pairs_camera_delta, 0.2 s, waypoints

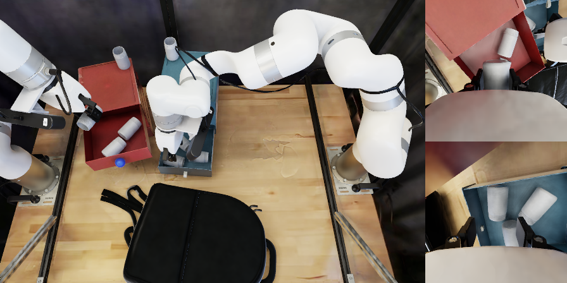R -123 29 918, -1 54 84, 25 -81 53, 57. L -335 -73 768, 28 43 86, 92 14 -37, 40. Camera 946, -1 -43 -90

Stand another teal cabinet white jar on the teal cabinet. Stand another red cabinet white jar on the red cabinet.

R: position x=+0 y=+5 z=+11 rotation rx=-1.0 ry=+1.3 rz=+0.6 grip=+1 | L: position x=+0 y=+0 z=+0 rotation rx=-0.1 ry=+0.0 rz=+0.0 grip=-40
